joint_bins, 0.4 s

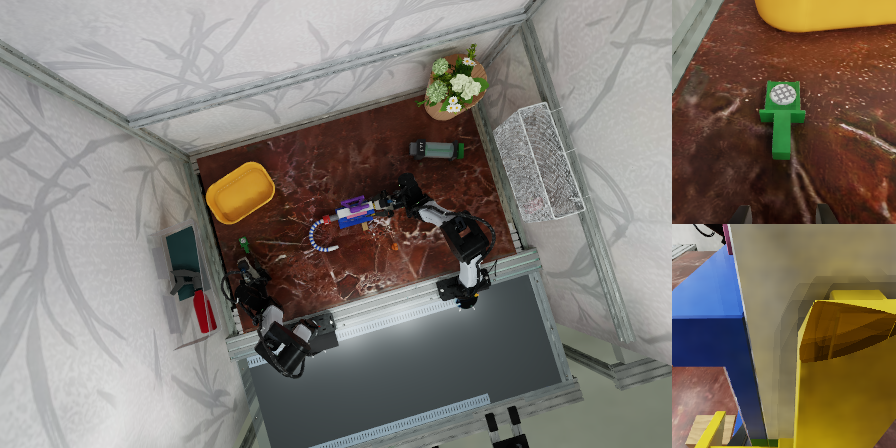R joints 17 126 60 25 -68 -39, 369 -29 52, 0 97 -25, 100 0 0, 41. L joints 37 91 16 35 23 16, 296 448 31, 80 12 -59, 16 -99 2, 33. Camera 285 116 1378, 5 -1 -100, -27 -96 0

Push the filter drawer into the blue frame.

128 128 128 128 128 128 81 129 129 128 131 130 128 94
